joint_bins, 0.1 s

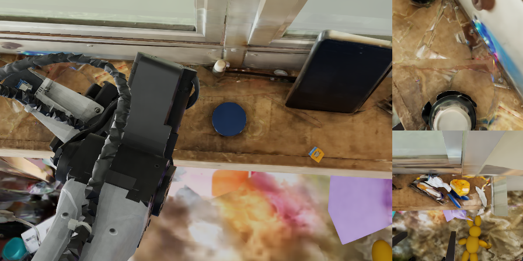R joints -13 77 98 -84 -6 -11, 271 -275 319, 47 0 -88, -1 -100 -1, 93. L joints -15 97 48 -27 -34 -71, 325 240 44, 34 49 -80, 86 -51 6, 41. Camera 238 105 726, 12 0 -99, 7 -100 1

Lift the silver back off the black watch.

128 128 128 128 128 128 255 128 129 127 130 128 128 110
